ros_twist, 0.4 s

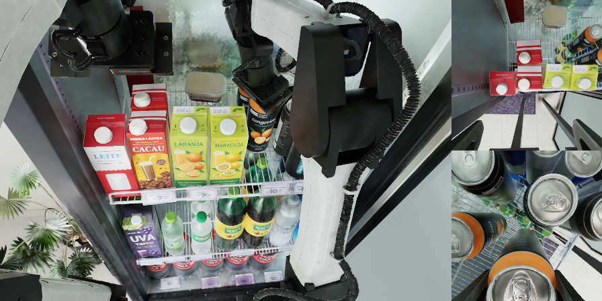R 396 -150 180, 14 -28 -95, -88 -47 1, 66. L 274 101 370, 50 -1 -87, -2 -100 1, 94. Camera -97 17 654, 61 -11 -79, -10 -99 6

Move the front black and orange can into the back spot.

right_twist: {linear: {x: -0.001, y: 0.000, z: -0.073}, angular: {x: 0.00, y: 0.02, z: -0.06}}
right_gripper: {position: 0.046}
left_twist: {linear: {x: 0.000, y: 0.000, z: 0.000}, angular: {x: 0.00, y: 0.00, z: 0.00}}
left_gripper: {position: 0.094}
